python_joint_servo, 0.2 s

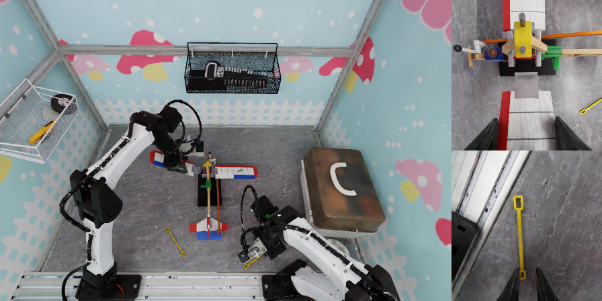R joints 32 59 35 -63 -9 -90, 107 -208 58, -5 14 -99, 85 53 3, 19. L joints -25 119 122 -82 18 59, 369 73 190, 2 -35 -93, -100 -7 0, 60. Camera -117 -75 883, 63 -1 -78, 0 -100 1
right.servo_j([0.557, 1.034, 0.605, -1.104, -0.155, -1.569])
right.gripper.move(0.019)
left.servo_j([-0.445, 2.072, 2.128, -1.439, 0.314, 1.031])
left.gripper.move(0.060)

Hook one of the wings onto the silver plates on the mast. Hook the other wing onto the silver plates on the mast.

right.servo_j([0.572, 1.038, 0.565, -1.087, -0.068, -1.566])
right.gripper.move(0.018)
left.servo_j([-0.446, 2.069, 2.124, -1.430, 0.312, 1.031])
left.gripper.move(0.048)
